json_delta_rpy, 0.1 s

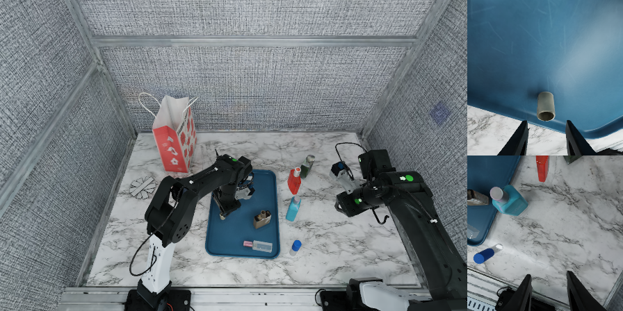R 238 -267 215, 30 14 -94, 42 -91 0, 36. L 295 107 58, -9 15 -99, -87 -50 1, 40. Camera -119 58 896, 63 1 -78, 1 -100 -1

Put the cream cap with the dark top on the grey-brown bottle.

{"right": {"grip": 0.39}, "left": {"position": {"x": -0.7, "y": 0.4, "z": -4.3}, "grip": 0.43}}
